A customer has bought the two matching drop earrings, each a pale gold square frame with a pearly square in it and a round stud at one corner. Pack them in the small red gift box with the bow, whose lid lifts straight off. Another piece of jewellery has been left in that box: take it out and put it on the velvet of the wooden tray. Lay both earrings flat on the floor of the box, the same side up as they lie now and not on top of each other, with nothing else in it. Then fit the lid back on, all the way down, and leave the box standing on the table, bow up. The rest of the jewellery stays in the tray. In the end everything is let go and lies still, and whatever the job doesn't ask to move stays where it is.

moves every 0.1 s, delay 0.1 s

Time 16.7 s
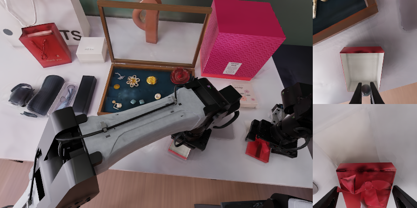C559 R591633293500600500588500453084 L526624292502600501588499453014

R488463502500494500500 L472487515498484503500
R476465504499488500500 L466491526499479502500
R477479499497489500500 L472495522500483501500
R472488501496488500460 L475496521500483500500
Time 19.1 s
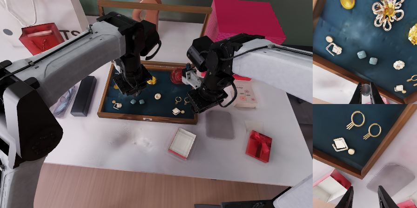C559 R536621320499600501587501549039 L484618333501600503582497558014

R477504505499484499500 L481517513496485502500
R476504506499484499500 L482517514496485502500
R479505504499486499500 L483516510496487502500
R484505502498489498500 L485515509496489501500
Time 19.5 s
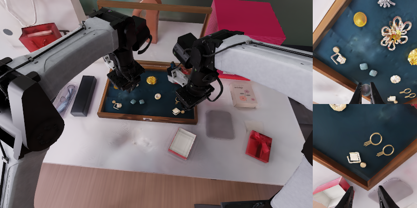C559 R529622323498600501579500561039 L479619338501600502573498569014

R487504500498490498500 L487514507496491501500
R489503500499491498500 L489514506496492501500
R490504498499492498500 L490515505496493501500
R490504498499493498500 L491516503496493502500
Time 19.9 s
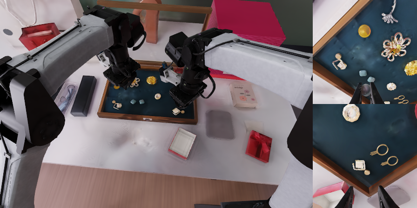C559 R526622325498600501574500567039 L476620341501600502567497574014

R490504499499493498500 L491515503496493502500
R490504500499493498500 L491515504496493501500
R493504499498494498500 L491514503496494501500
R496503497498496498500 L492514501496496501500
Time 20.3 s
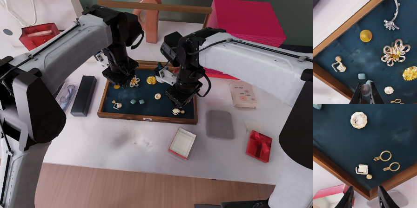C559 R523623326498600501571500571039 L475620343501600502563498578014

R498503496498497498500 L494514499496498501500
R499503495 L497514499496499501500
R498503495 L497514498496499501500
R498503496 L497514498496499501500
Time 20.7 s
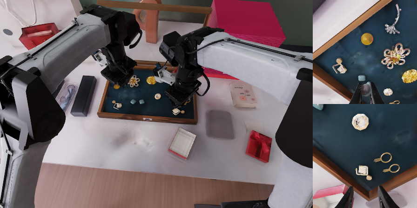C559 R523623326499600500570500571039 L474621343501600502562498578014

R498502496 L497512498497499501500
R499502497 L497508498
L499505498
L500503498
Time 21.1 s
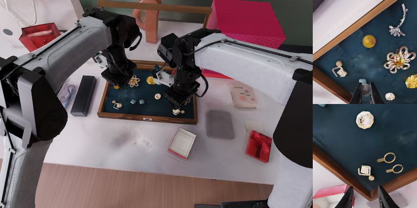C559 R522623325500600499569501572039 L473623343500600500561500579014

L501502499
hold
hold
R500510499500501500500 L500511500
R500519498 L500520500
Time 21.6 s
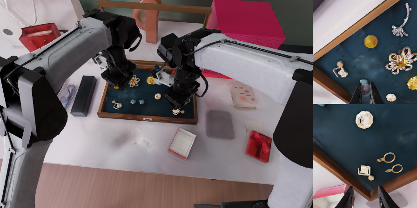C559 R522623325500600499569500572039 L473624342499600499561501579014

R500529497 L500526500
R499533499 L502523505
R497529502 L504514508505500498500
R497522504502502502500 L505507510505500498500
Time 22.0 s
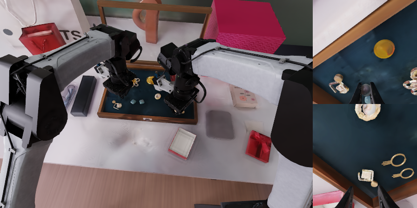C559 R523632323502600497569501573039 L472635340498600495561505579014

R497513504503502502500 L504501509505500498500
R497507503502502501500 L503501508504500498500
R498504502 L503501507504500498500
R499503501 L504501507504500498500
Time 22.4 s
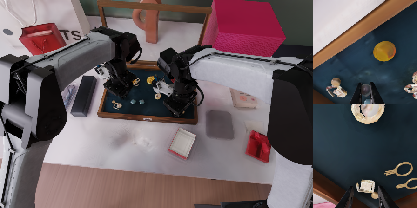C559 R523634324501600498569500573039 L472635340498600495561505579014

R499503501 L503501508504500498514
R499503501 L503501508503500499514
R499503501 L504501508503500499509
R500503500 L504501507503500499500
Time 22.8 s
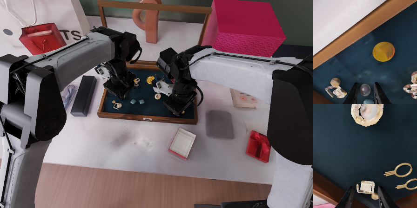C559 R522635324501600499570500572039 L472635341499600497561503579027

R500503499 L502501505
R501502499 L501500503
L500500500
hold
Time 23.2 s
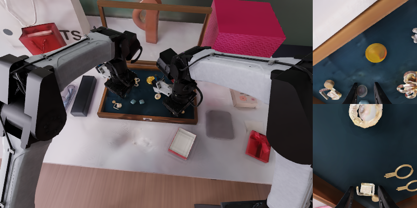C559 R522635324501600499570500571039 L473635342500600499561501579027

L501496501
L501492502
L501482502
L500473498
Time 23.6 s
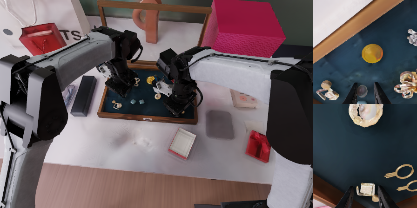C559 R522635324501600499570500571039 L474634344500600500561500579027

L497461492499499501511
L494456486498499501511
L494464485497499501506
L491471477498494501500
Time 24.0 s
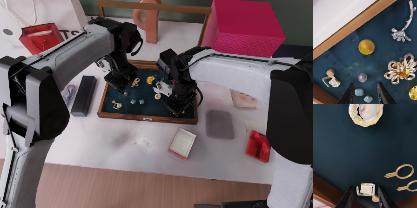C559 R522635324501600499570500571039 L474628343500600499560501580038

L490477473499489500500
L489479470501487500500
L495475482504489498500
L498475490506490497500
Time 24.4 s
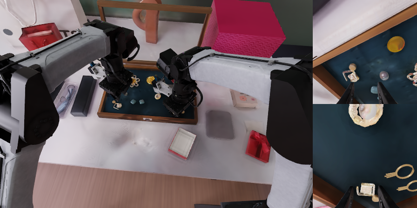C559 R522635324501600499570500571039 L469628335497600494552507585038

L499478492506491498500
L498481489504493498500
L498481489504494498500
L497480490504494498500
